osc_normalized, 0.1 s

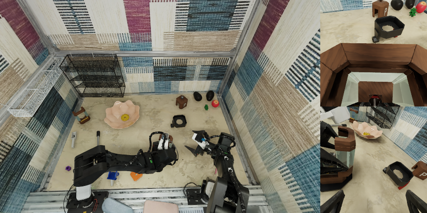R 257 -245 134, 60 75 -27, 80 -53 28, 92. L 253 -105 90, 83 -26 -49, -29 -96 1, 76. Camera -132 -73 893, 64 -1 -77, -3 -100 -1

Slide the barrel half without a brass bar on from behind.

[0.000, 0.000, 0.000, 0.000, 0.000, 0.000, -0.99, 0.013, -0.001, 0.007, -0.005, -0.003, 0.009, -0.40]
